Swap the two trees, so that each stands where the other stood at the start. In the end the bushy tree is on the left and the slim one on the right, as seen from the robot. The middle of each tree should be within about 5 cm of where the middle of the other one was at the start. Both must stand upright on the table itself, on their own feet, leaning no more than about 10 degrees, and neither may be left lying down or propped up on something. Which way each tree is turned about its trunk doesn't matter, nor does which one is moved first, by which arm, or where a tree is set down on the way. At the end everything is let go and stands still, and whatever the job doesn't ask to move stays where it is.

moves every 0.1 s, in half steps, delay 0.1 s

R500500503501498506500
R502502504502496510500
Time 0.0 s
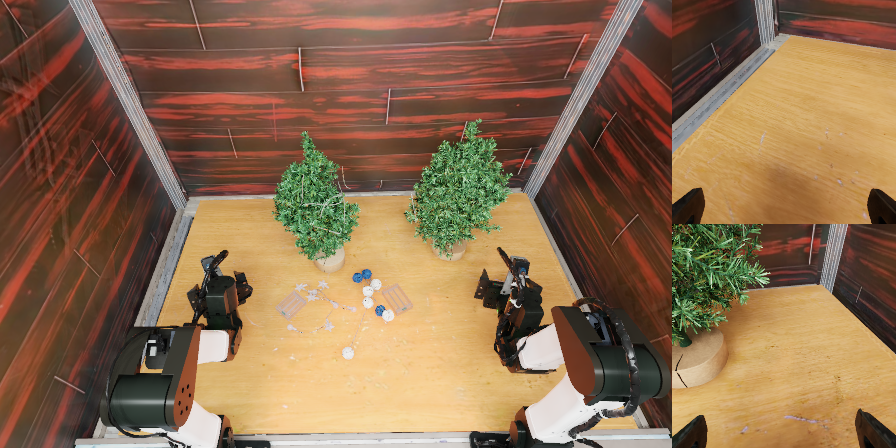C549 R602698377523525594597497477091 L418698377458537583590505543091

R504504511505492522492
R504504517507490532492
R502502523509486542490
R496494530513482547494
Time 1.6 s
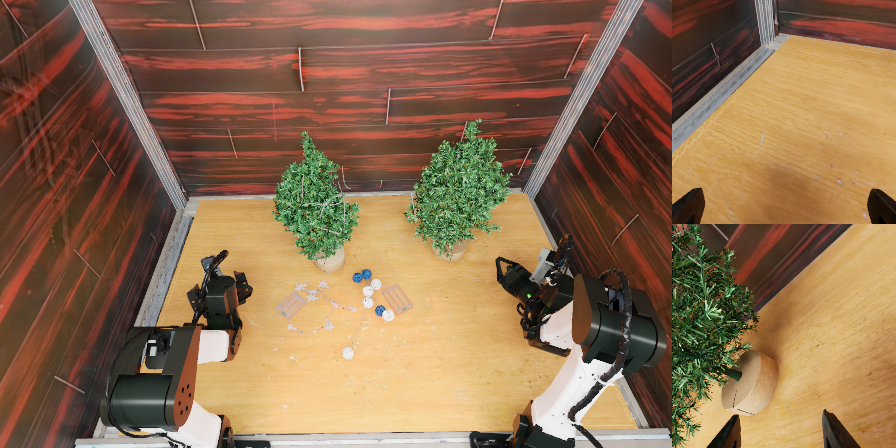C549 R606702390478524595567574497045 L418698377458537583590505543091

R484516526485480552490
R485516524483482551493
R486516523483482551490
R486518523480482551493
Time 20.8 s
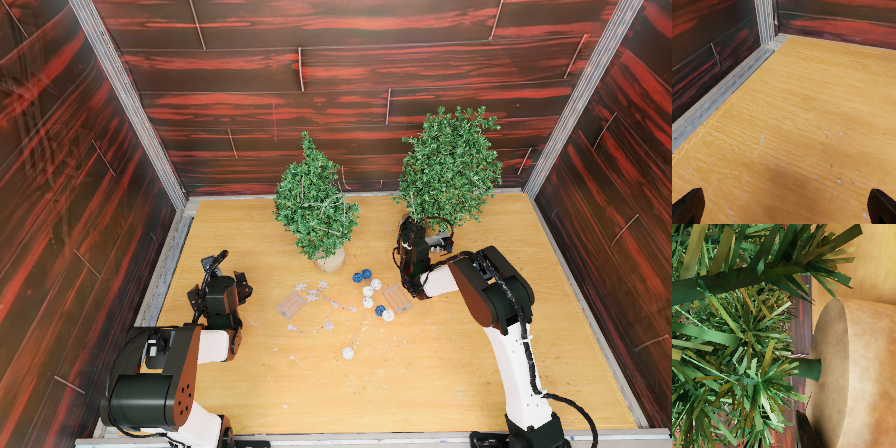C549 R550699427515514598493599487018 L418698377458537583590505543091

R501578506478508489500
R500582500478504489500
R501586496476502491500
R501586493476500491500
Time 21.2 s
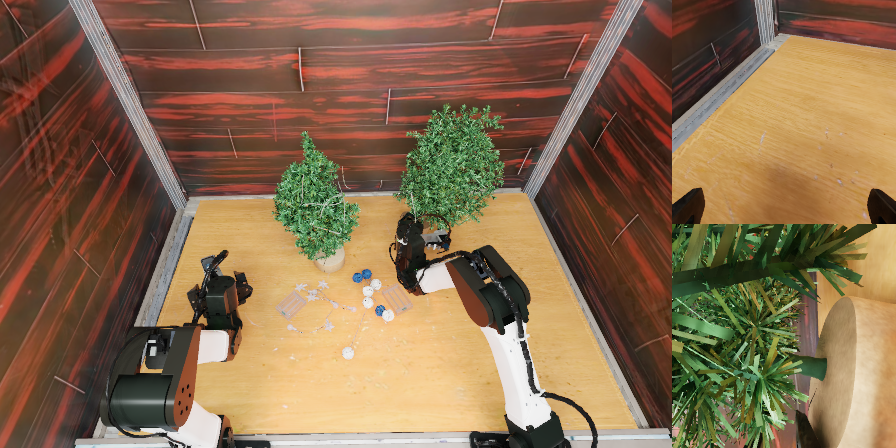C549 R550698429518513597492599488018 L418698377458537583590505543091

R499586494476498488500
R499586494476498488500
R499586494476498488500
R499586494476498488500
R499586494476498488500
R499586494476498488500
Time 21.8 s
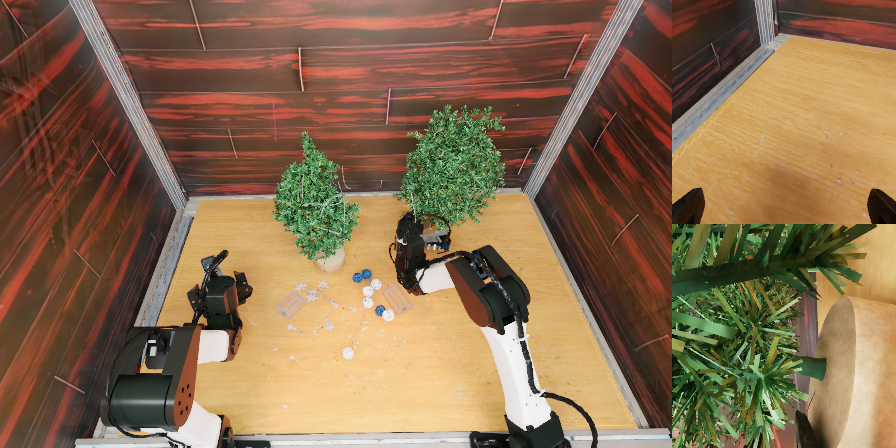C549 R550699429518513597492599488017 L418698377458537583590505543091

R501582493476498488500
R502574494478498489500
R502558494484498492500
R503536497490498494500
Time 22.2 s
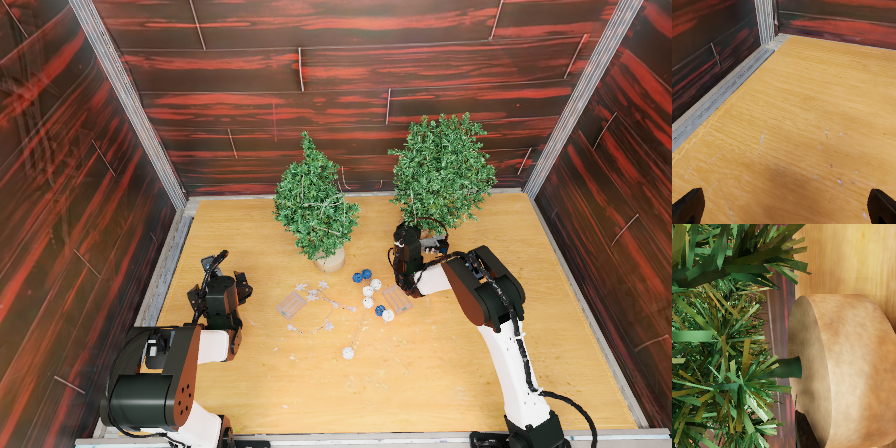C549 R549705428519519596495598482017 L418698377458537583590505543091

R504532498491498495500
R504532498491498495500
R504532498491498495500
R504532498491498495500
R504532498491498495500
R504530498491500495500
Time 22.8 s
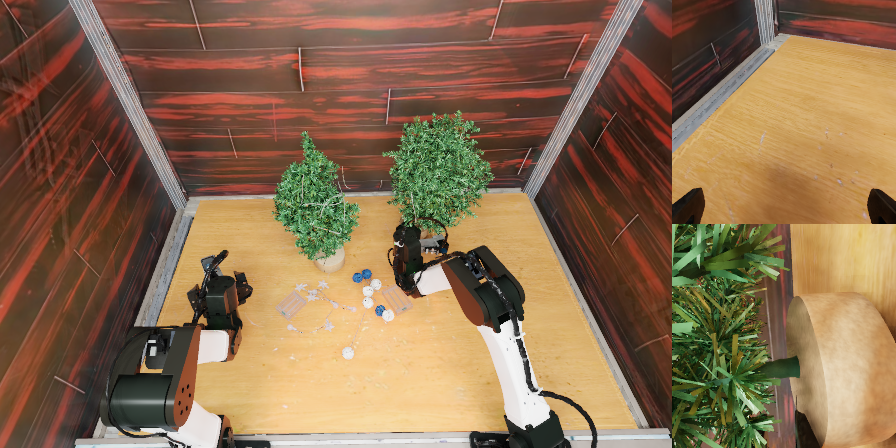C549 R549705428518518597495598482017 L418698377458537583590505543091

R503530497491500495500
R501528496490500497500
R503526497490500497500
R504526495490500497500
R504526495490500497500
R504526495490500497500
R504526495490500497500
R502526494490500497500
R502526494490500497500
R502526494490500497500
R504526495490500497500
R502524491490500497500
R500520487491500498500
R498518483490500497500
R500516479490500497500
R499516473490498497500
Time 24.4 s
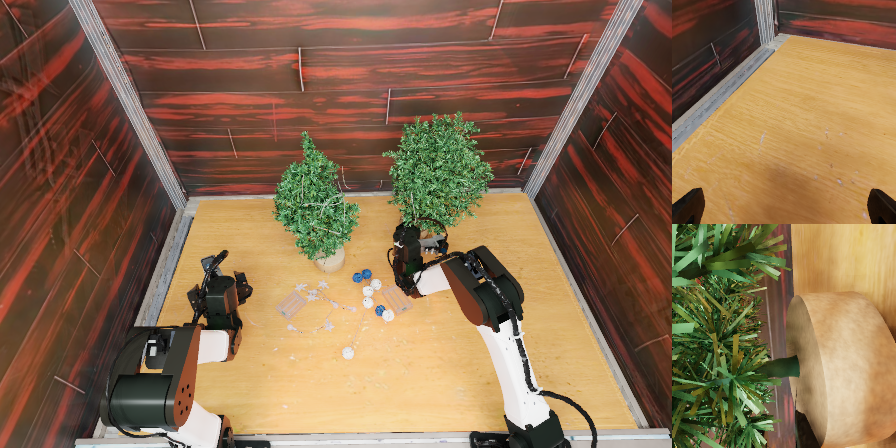C549 R549706428518518597495598482017 L418698377458537583590505543091

R497514469490496497500
R496510471491496498500
R496504471494496498500
R496504468494494498500
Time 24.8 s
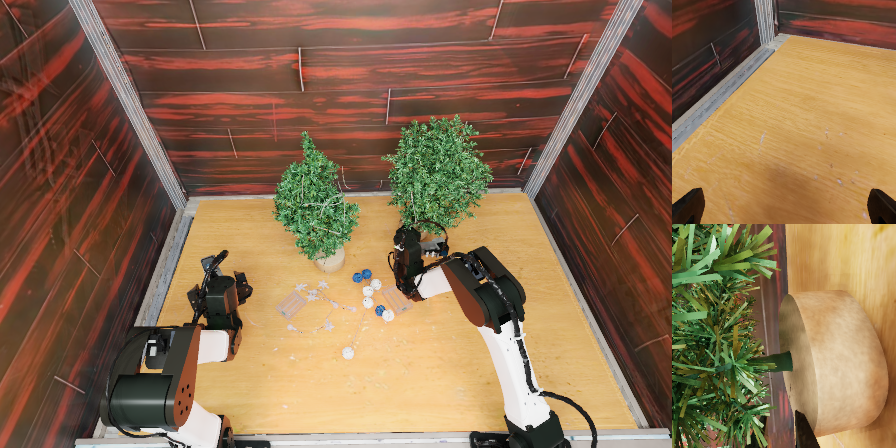C549 R549706425517519597496598481017 L418698377458537583590505543091

R495504462494492498500
R501506459494486498500
R505508460494482498500
R513510469495478496506
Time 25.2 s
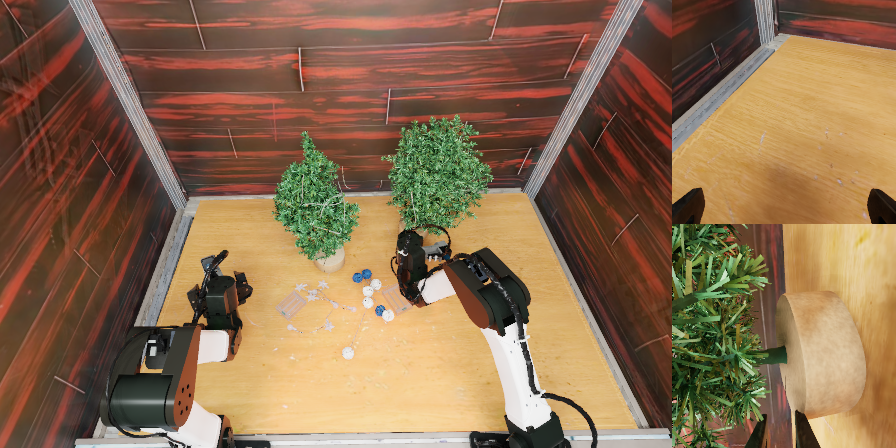C549 R550711419512525596499597475017 L418698377458537583590505543091

R516478490506478502506
R518480494506482499500
R521482497504486498500
R523484498504488498500
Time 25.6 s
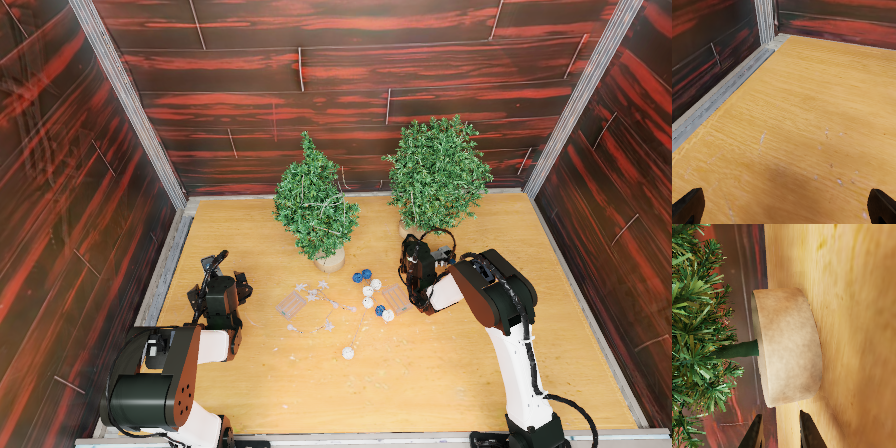C549 R550711418501524597499597476022 L418698377458537583590505543091

R527484499504490495500
R530486499503494497500
R531488500503496497500
R533490499503494497500
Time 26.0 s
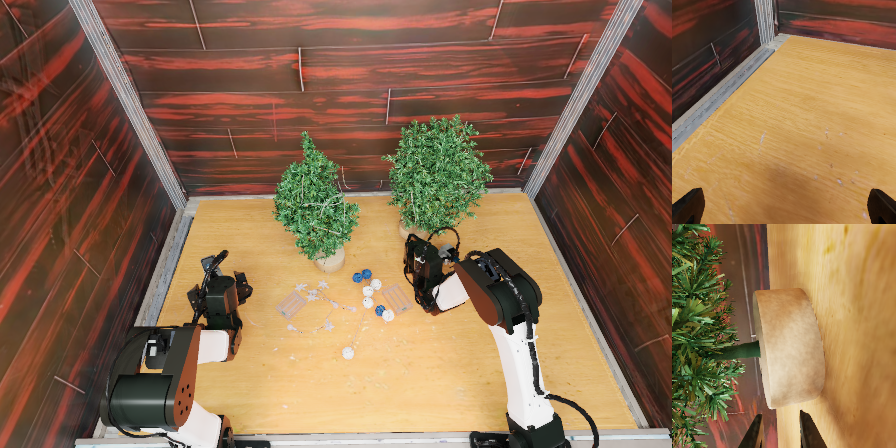C549 R551711418495523597500597477022 L418698377458537583590505543091

R530490499
R528490497
R523490498
R518490497
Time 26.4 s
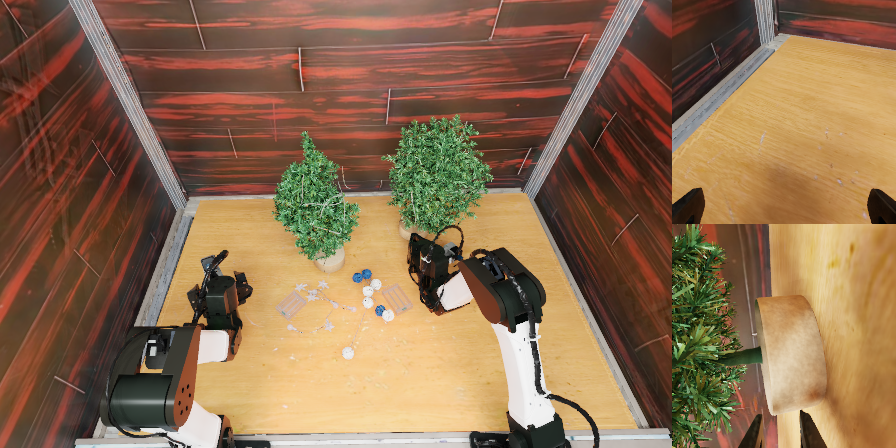C549 R553711419492523597501597477022 L418698377458537583590505543091

R519490495
R521490497
R521490497
R521490497500504497500
R521490497500504497500
R521490497501506496500
R521490497501506496500
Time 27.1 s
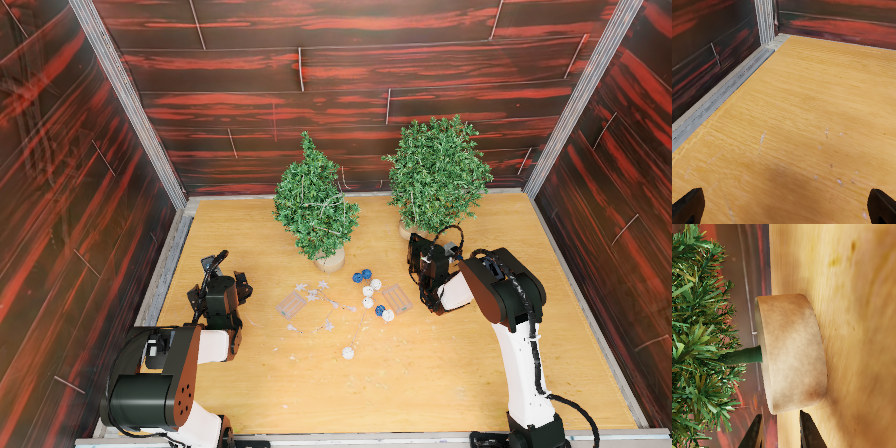C549 R553711419491523597501597477022 L418698377458537583590505543091

R521490497501506496500
R521490497501506496500
R521490497501506496500
R518490500500508497500
R515492504500510497500
R508492509500512497500
R504490514501514498500
R499490517501514498500
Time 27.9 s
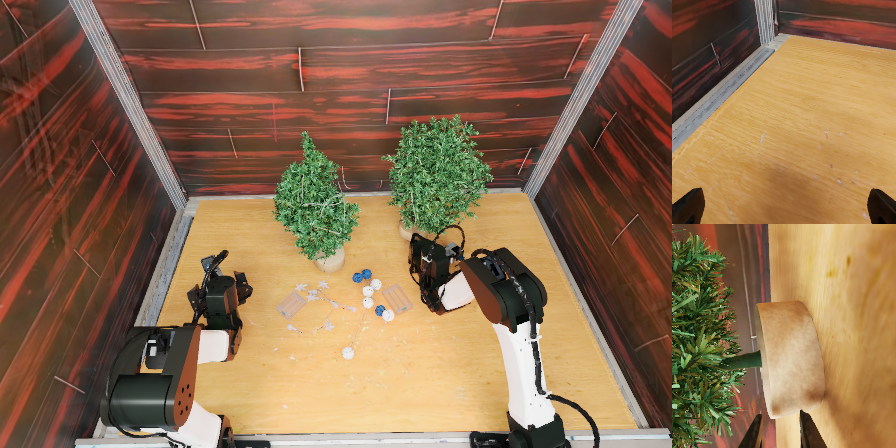C549 R555711419495524597501597476022 L418698377458537583590505543091

R495490519503514500500
R488488521504512501500
R481488523506512502500
R478488523507512504500
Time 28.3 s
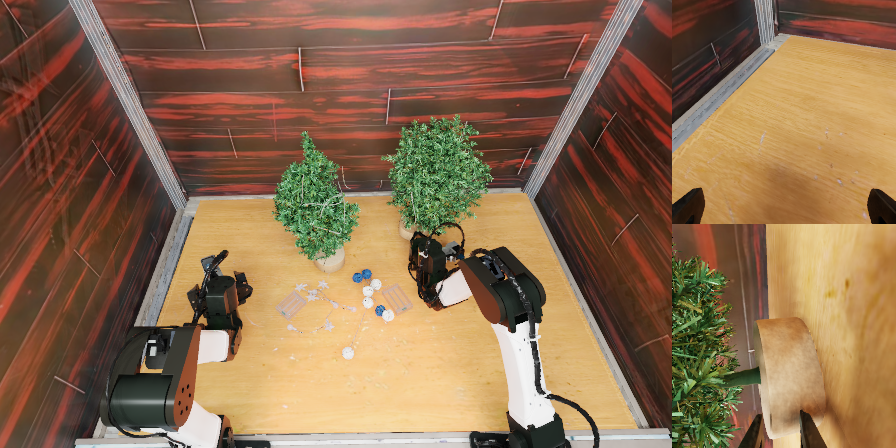C549 R556711421502526597502597474022 L418698377458537583590505543091

R477486525507512504500
R477488525506512505500
R478488523508512506500
R476488522508510506500
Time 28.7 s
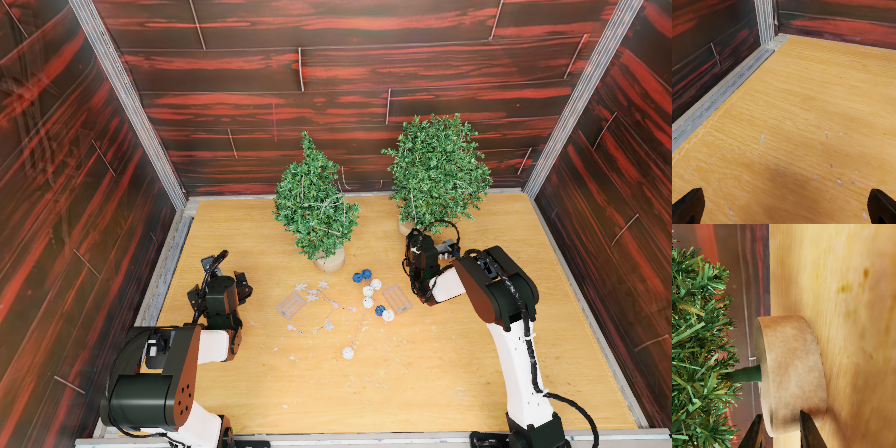C549 R554711424508525596502597475022 L418698377458537583590505543091

R476488522508510506500
R478490523506510508500
R477490525506512508500
R478490523506512508500
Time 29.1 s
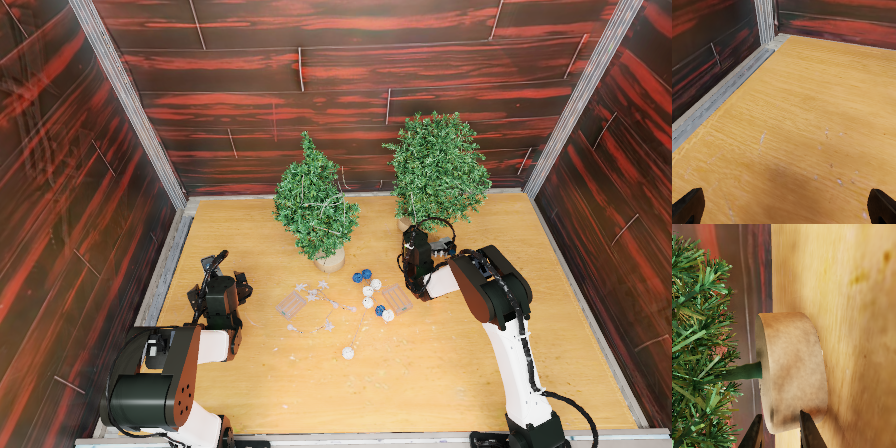C549 R553711427514525596501597475022 L418698377458537583590505543091

R479490525506512508500
R481490523508512506500
R481490523508512506500
R484490523508512506500
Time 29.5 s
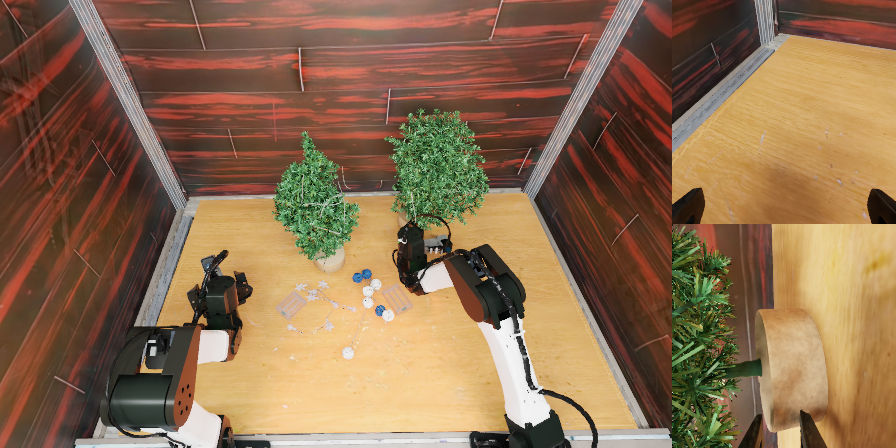C549 R553711431519525595500597475022 L418698377458537583590505543091

R484492523506510508500
R486492517506508508500
R486492517506508508500
R486490517508508506500
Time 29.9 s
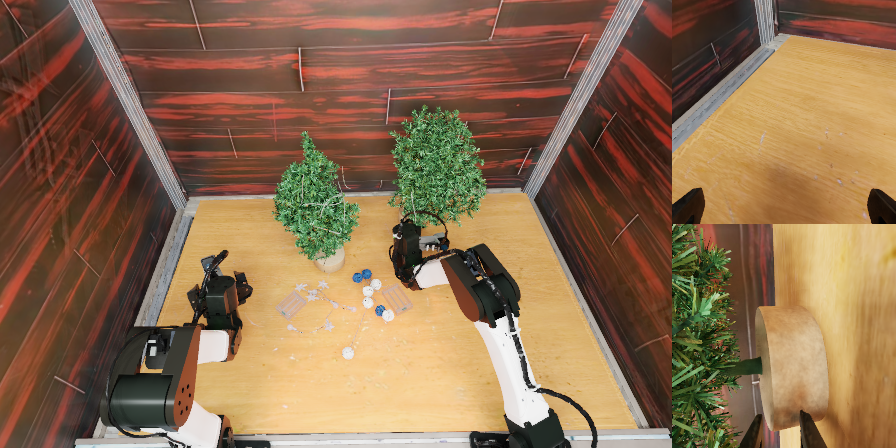C549 R553711433524525594499597475022 L418698377458537583590505543091

R484490516508508506500
R486490517509508508500
R485492518509508508500
R484490516509506508500
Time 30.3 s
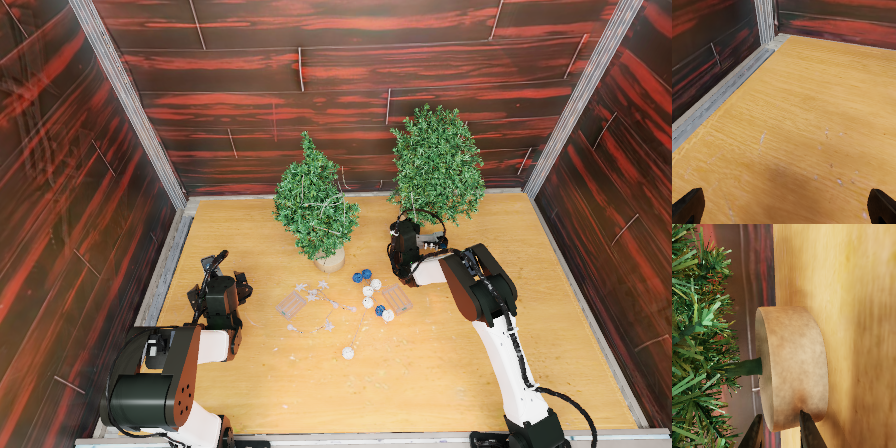C549 R553711435528525593498597475022 L418698377458537583590505543091

R484492510508504506500
R485492506508502506500
R483492504508500506500
R483492504508500506500
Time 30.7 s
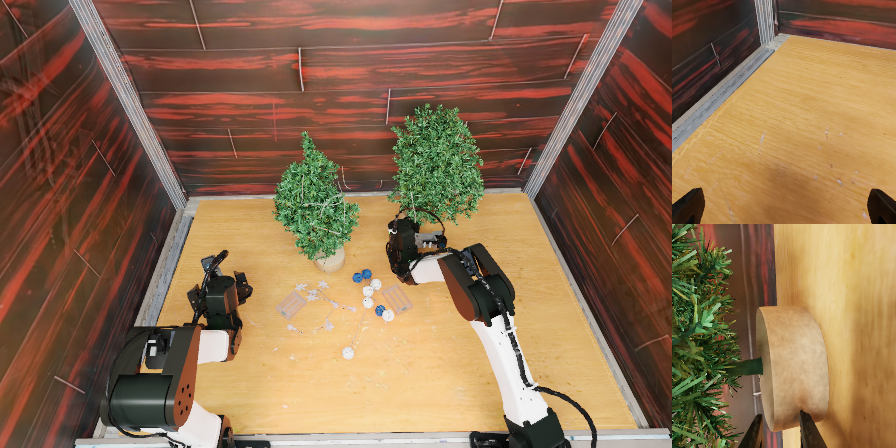C549 R553711436529524593498597475022 L418698377458537583590505543091

R483492504508500506500
R483492504508500506500
R483492504508500506500
R483492504508500506500
R483492504508500506500
R483492504506498505500
R487494503505498504500
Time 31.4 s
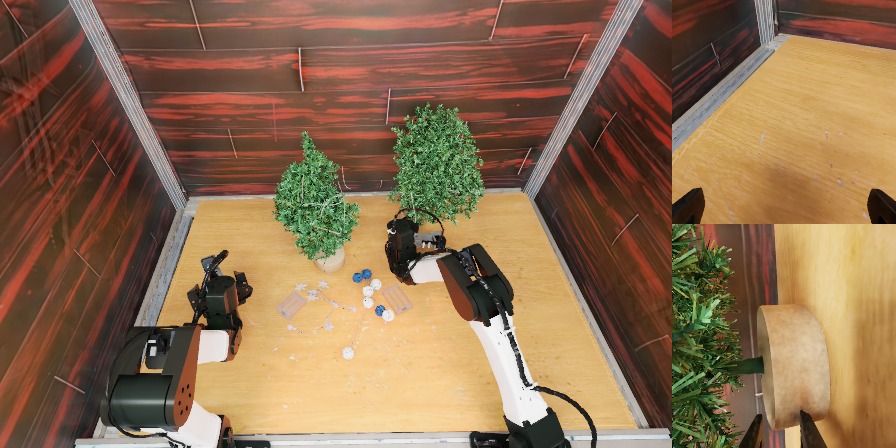C549 R552711436530523593496597477022 L418698377458537583590505543091

R489494501505498504500
R489494501505498504500
R489494501
R490494502
R487494503
R490494502
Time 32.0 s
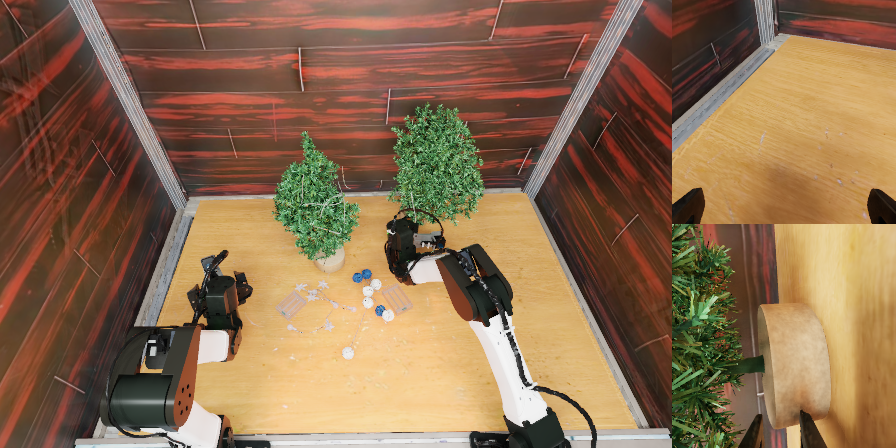C549 R552711436530523593496597477022 L418698377458537583590505543091

R490494502
R492494501
R490494502
R490494502
R490494502
R492494501
R492494501
R492496501
R492494501
R492494501
R491494492502494501500 L508486499502504501500
R489492483502492501500 L517472498503508500500
R489490470502488501500 L528452497504512501500
R488490461500484500500 L537440497507516501500
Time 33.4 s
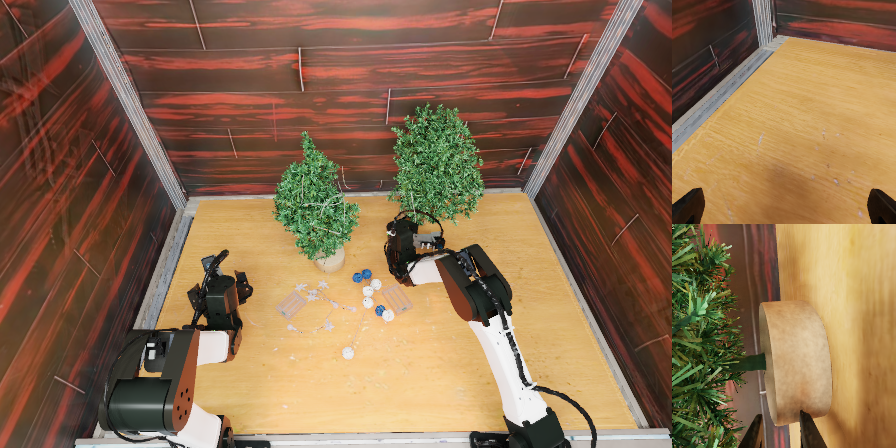C549 R552710435528521594494598480022 L420695377460535585591505541091

R492488447497478497500 L544434498506520502500
R496482439495472496500 L547434497505522504500
R505476426497464495500 L548430499503522503500
R511468421498458496500 L548428499503522503500
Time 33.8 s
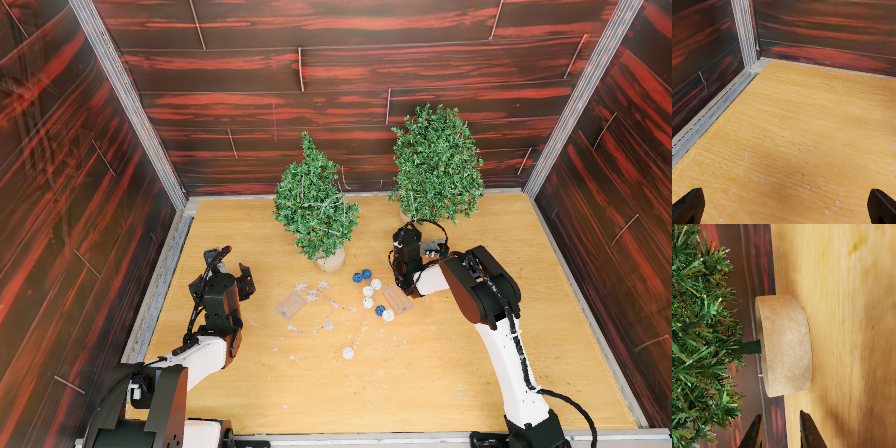C549 R551711423515524596497597476022 L428682376469529590595503532091

R516462438503464497500 L538446498500518503500
R521446444507466495508 L537452497500518503500
R524428447511466493508 L537456497500518503500
R526416441513466490500 L538448498502518504500
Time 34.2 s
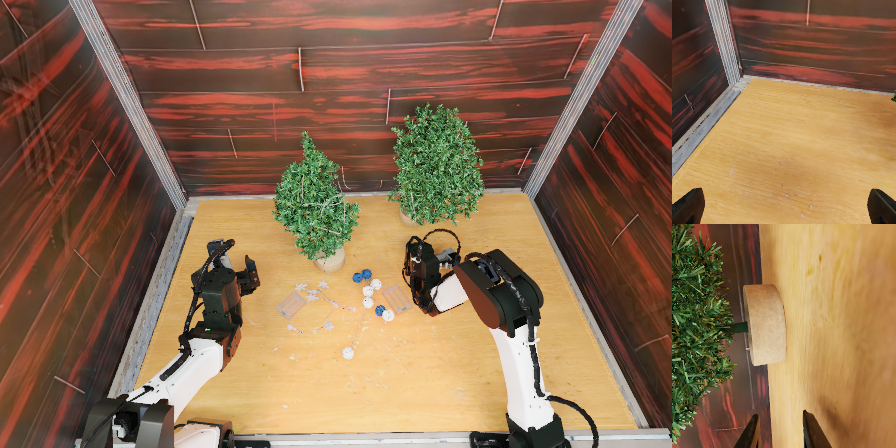C549 R555712413502529596502596471030 L432675376475527593597503525091

R531392438519464487507 L545430499506520502500
R531366435527460483507 L551418498507522501500
R530354449530460473512 L555412497507524501500
R524354468535462464509 L555410494509526502500
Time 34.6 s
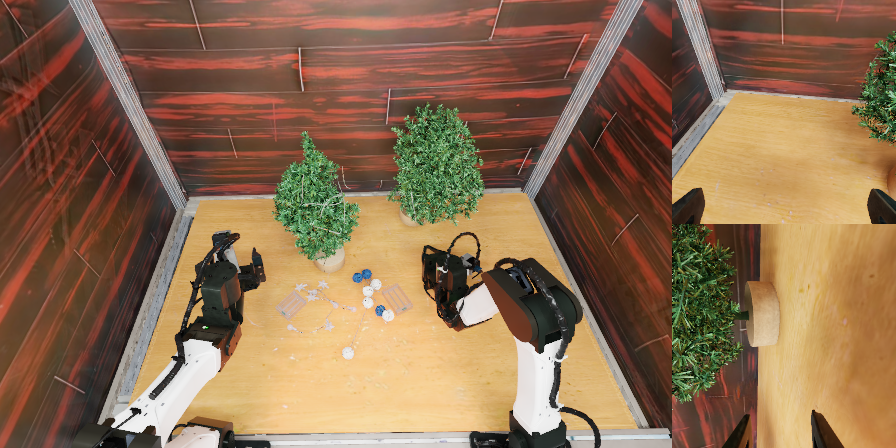C549 R562701401488528595516595474043 L441661376486522597599502514091

R518366481534464456512 L555416494506526502500
R519388477530466449508 L556418492506526502500
R525400474526470447513 L559416492506526502500
R527400471526470447509 L557414491507528501500
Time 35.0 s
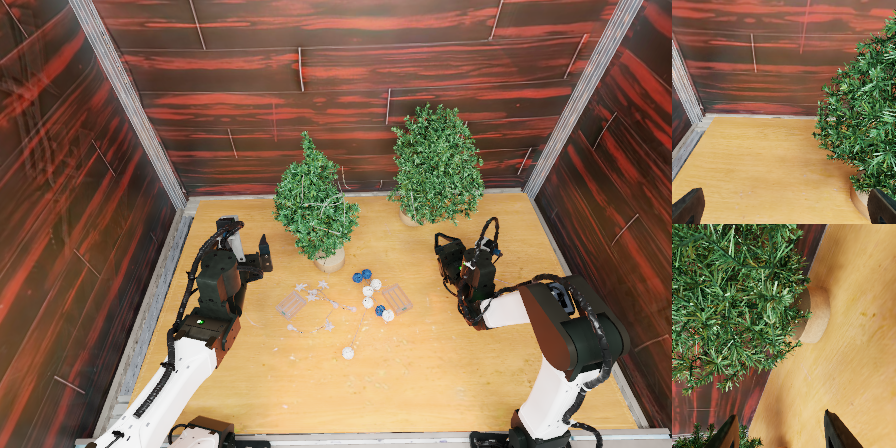C549 R566689399480522595536592486057 L448650375496517598600501503091

R527400471528472445512 L556412489507528501500
R526400469529472446508 L556412489507526501500
R522400477529472446510 L559412489507528501500
R520398483529474446506 L557412488508528499500
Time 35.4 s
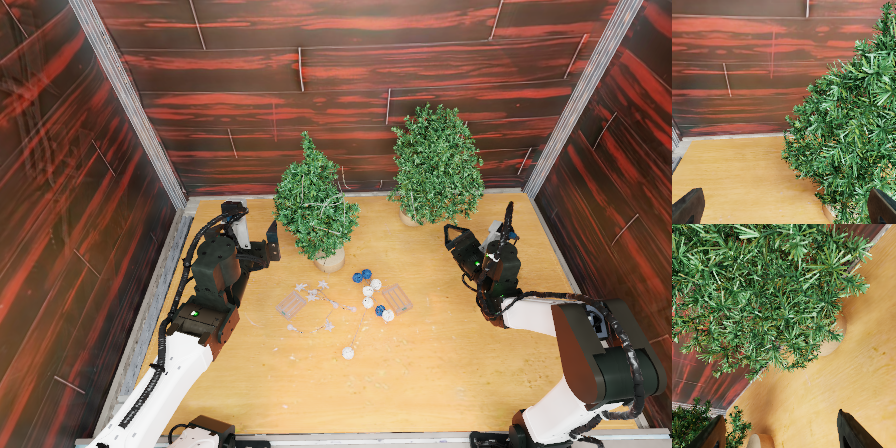C549 R572678396473520594560580500072 L457634374510511599599501489091

R519388493532474446508 L556416489507526501500
R518374497538474446505 L559422492507526501500
R521368497539474447507 L558430493504526501500
R521370494539476447505 L553434492504524501500
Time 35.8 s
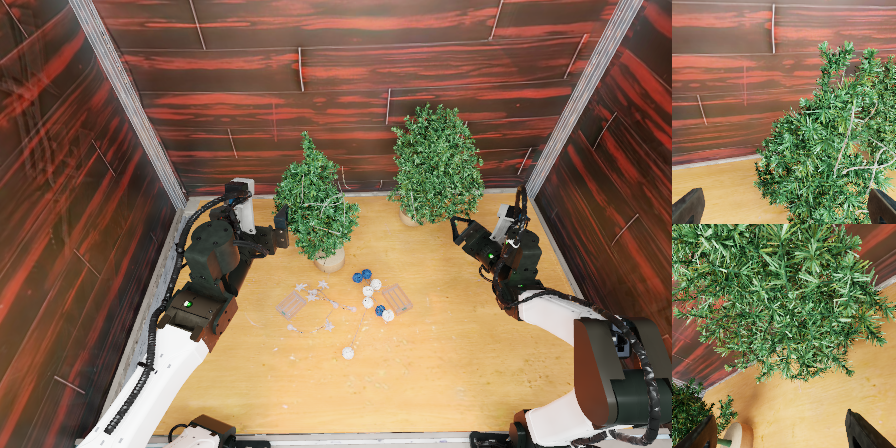C549 R575668397468518593575565513080 L465622373521506598598500479091

R521372491541476448508 L545442493504522501500
R517372489542476447505 L540446492504520501500
R516368493541478451505 L532460493503516503500
R513362497538480454500 L529468493502514501500
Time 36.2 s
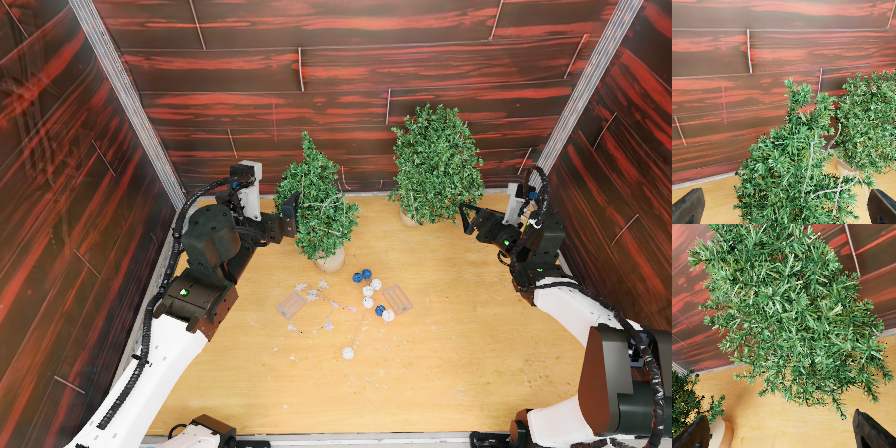C549 R579656399462515591585545528088 L470613373529503596596500471091

R508370496536482463500 L522476495502512501500
R507374498534484466500 L515484497500508503500
R509386502530486468500 L511488496500506503500
R510390506528486469500 L508492496
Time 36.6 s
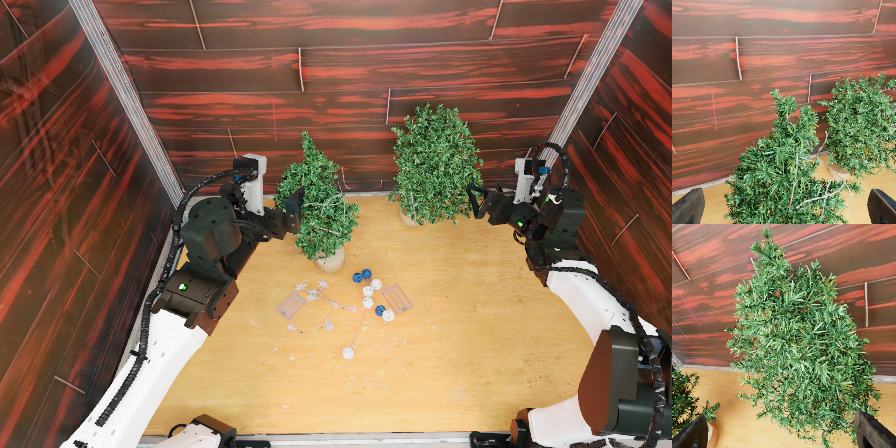C549 R581638402457509590588525540090 L472611373532503595595501468091

R507416501522490477500 L505492497
R508430496519492480500 L505490497
R507436495517492483500 L505490497
R508428496520492483500 L505488497
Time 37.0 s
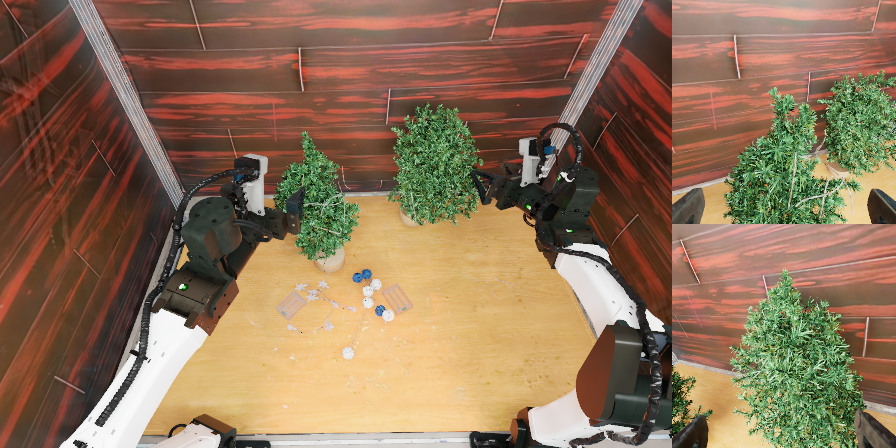C549 R581633405454509589588517544090 L473611373533504594595501467091

R509424495520494485500 L505488497
R506430490520494485500 L505488497
R505440488517496489500 L505488497
R506446490516496490500 L505488497
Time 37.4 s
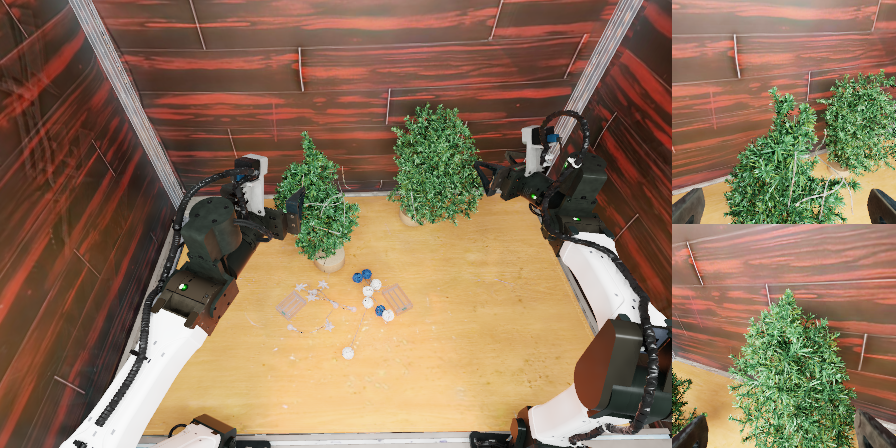C549 R582627406453508588588511546090 L473611373533504594595501467091

R506446490518496491500 L505488497
R509442489518496491500 L504490498
R507438488519498490500 L504496498
R507438488518498491500 L503500500
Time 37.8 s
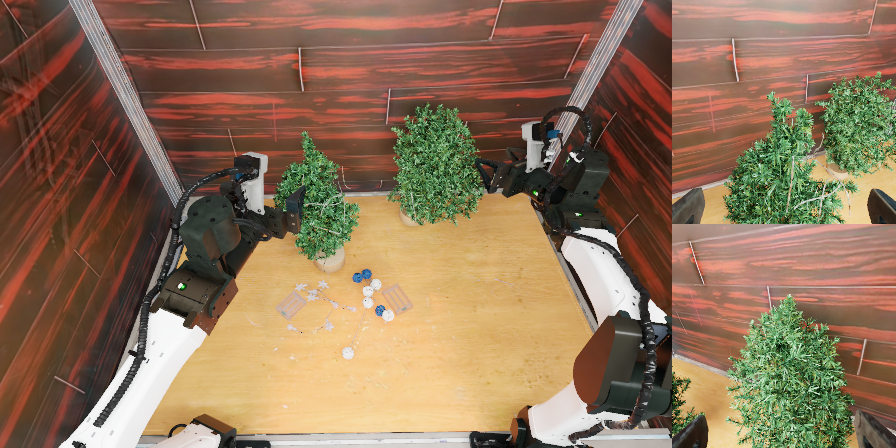C549 R583626407452508587588508547090 L473610372534503594594501466091

R504444485518498491500
R506452484515498494500
R506458484515498494500
R506456484514498496500
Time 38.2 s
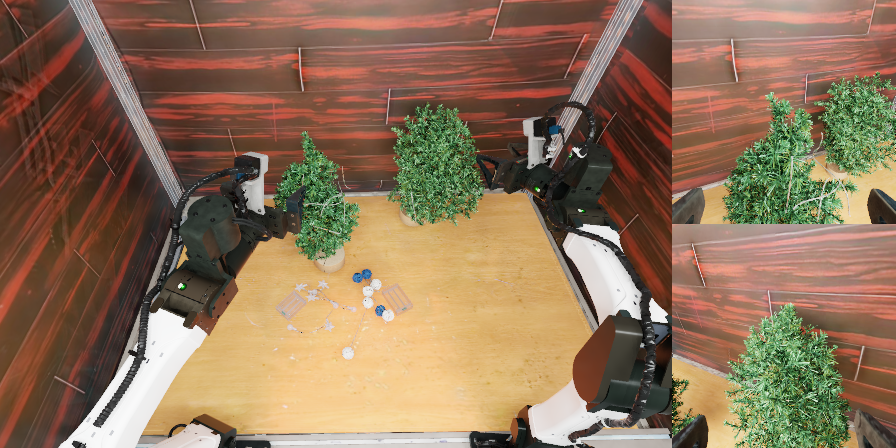C549 R582624407452508587587507548090 L473610372534503594594501466091

R506456484514498496500
R506454484515500494500
R506454484515500494500
R506452484517500496500
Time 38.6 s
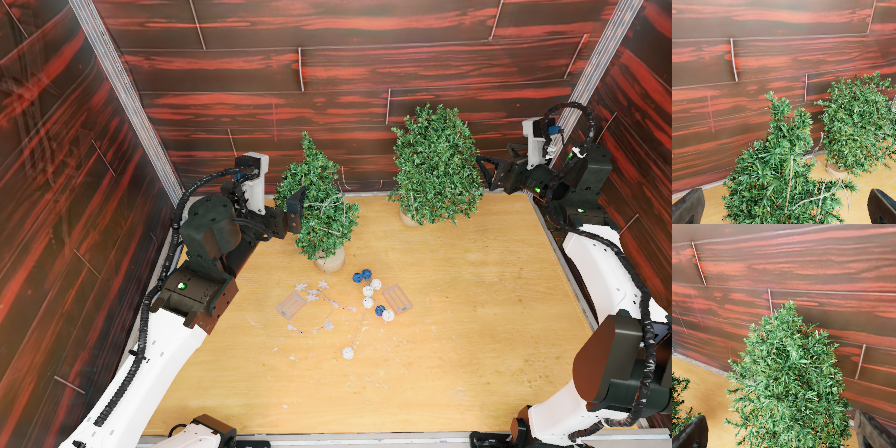C549 R583625408452508587587507548090 L473610372534503594594501466091

R506452484517500496500
R506452484517500496500
R506452484517500496500
R506452484517500496500
R506452484517500496500
R500500500500500500500
R500500500
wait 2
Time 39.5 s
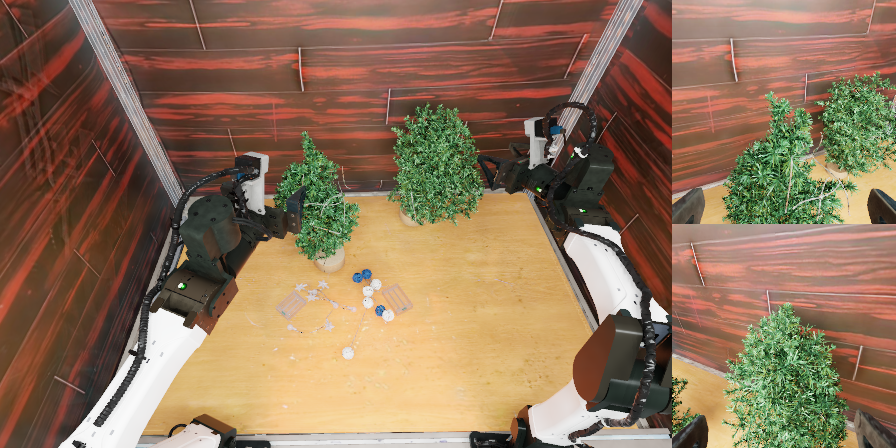C549 R583624408452508587588506548090 L473610372534503594594501466091

R496496505500498500500
R493488518502492501500
R490480536503484500500
R488478552503476500500
R484484557503470500500
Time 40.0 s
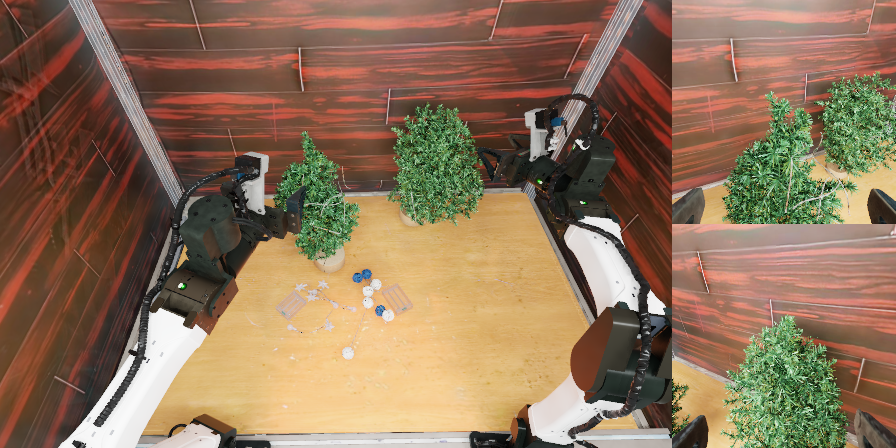C549 R582618414445504584584503555090 L473610372534503594594501466091

R483490551500466500500
R484496544500466500500
R486502532498470499500
R487510518497476500500
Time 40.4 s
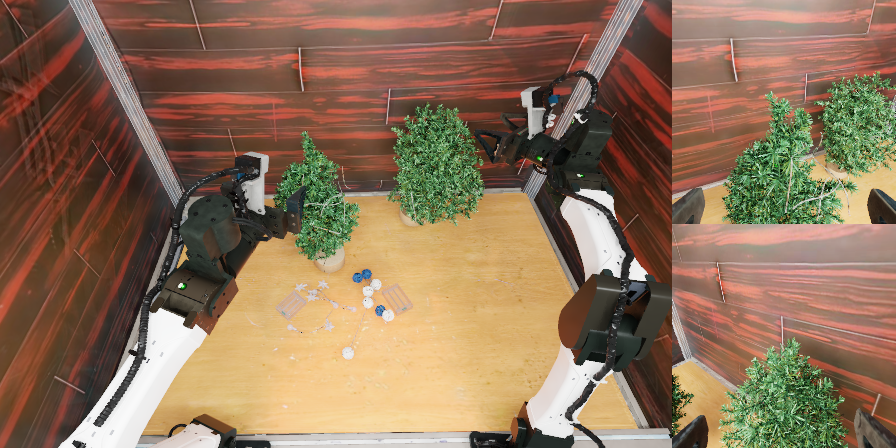C549 R581615422435501576576501565090 L473610372534503594594501466091

R491516505494486501500
R496516499494492501500
R498514499494496501500
R502514501
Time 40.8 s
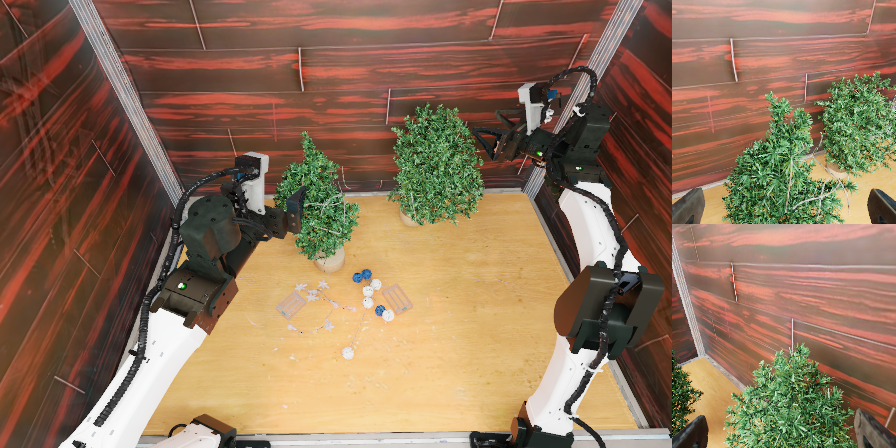C549 R579615422430502572572501570090 L473610372534503594594501466091

R502514501
R503512503
R502512504
R502512504
R502512504
R502512504
R502512504
R502512504
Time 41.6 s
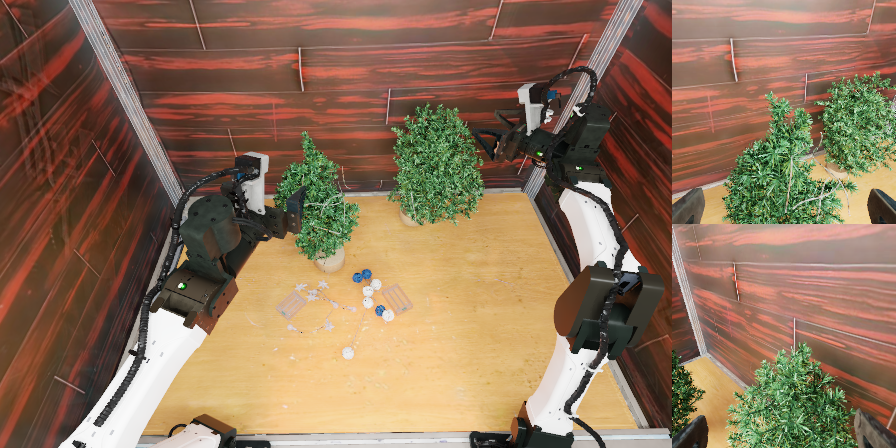C549 R579616422430502571571501570090 L473610372534503594594501466091

R502510504
R503508503
R502506501
hold
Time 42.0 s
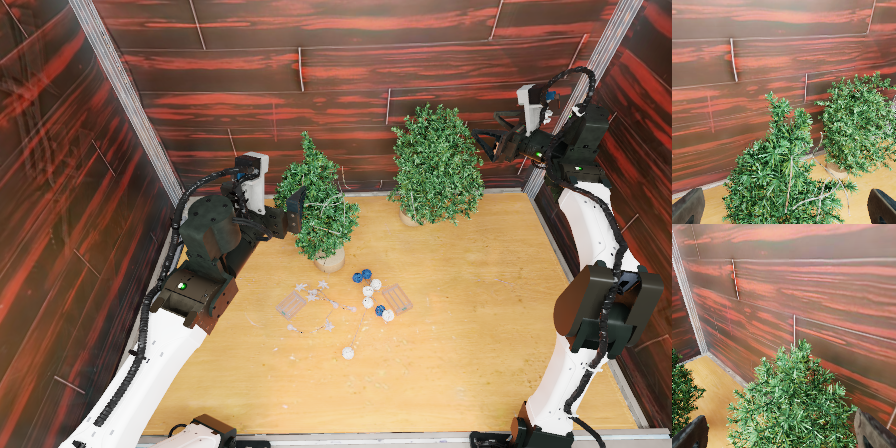C549 R580617423430503571571502570090 L473610372534503594594501466091

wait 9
R490506512 L507498514
R481510523 L511496527
R466512537 L522494552
R456510544 L526490569
R446504543 L530484580
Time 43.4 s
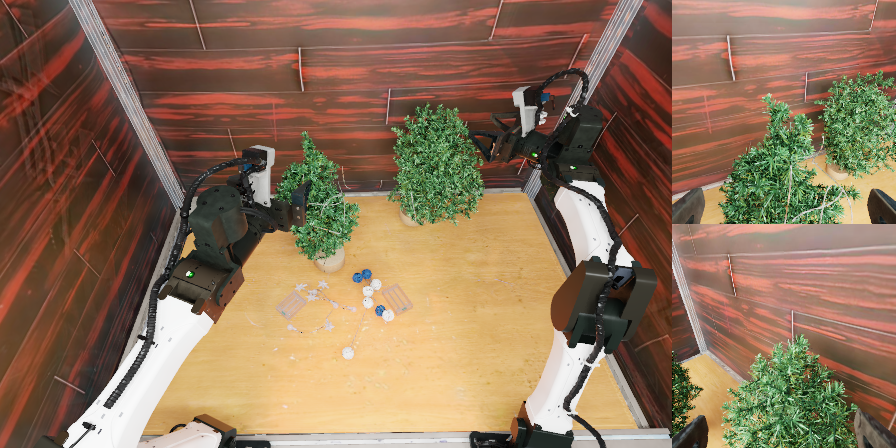C549 R577620427429504571571503571090 L476610379534506594594502466091

R448502543 L531482581505500497500
R466498531 L521480556508500496500
R470506532 L520488554508500496500
R472512531 L519490555508500496500
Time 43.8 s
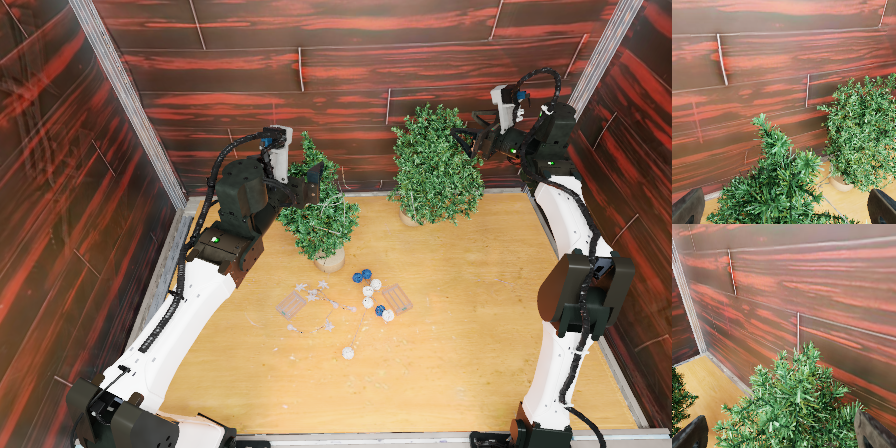C549 R570623432429504570570503571090 L481611391534506594594502466091

R474510528 L519488552508500496500
R474510522 L517502548
R479502519 L513506537
R483494514506504499500 L511504533505500497500
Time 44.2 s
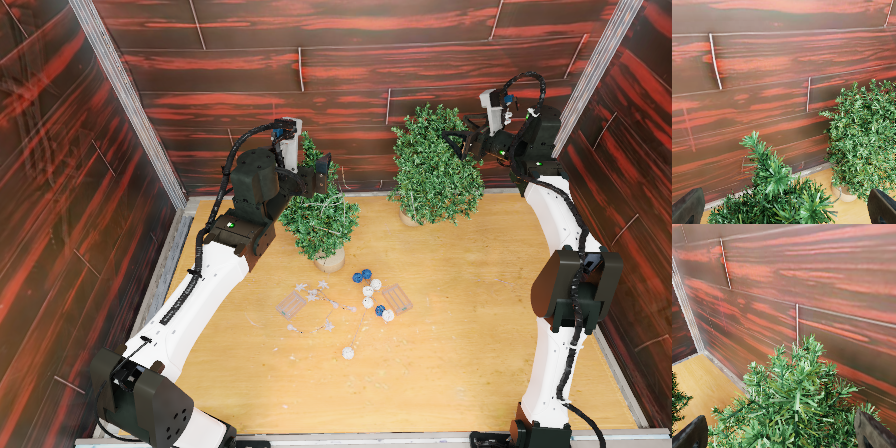C549 R567628436429506570571504571090 L485613399534506594594502465091

R483492514507502501500 L510500529505500497500
R484490510507502501500 L508496525505500497500
R486486507507502501500 L505496519505500497500
R488484505507502501500 L504498517505500497500
